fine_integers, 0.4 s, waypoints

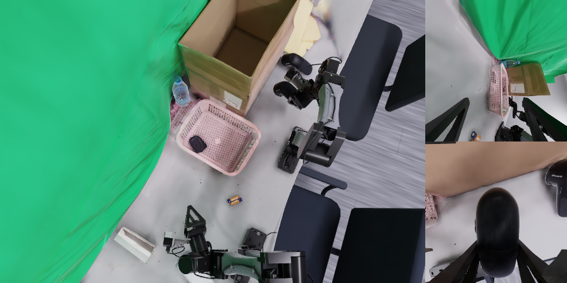R 92 -403 109, 40 -8 -91, -32 -94 -5, 56. L 265 191 117, 69 -69 -21, -1 -31 95, 91. Camera 171 189 1200, 12 -25 -96, -90 -44 0
9159,-40340,10902,30129,-5188,6477,5628,26486,19125,11737,17735,5118,7201,9126

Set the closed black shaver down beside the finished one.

10099,-48781,8493,29867,885,10649,5067,26490,19151,11732,17741,5111,7213,9174
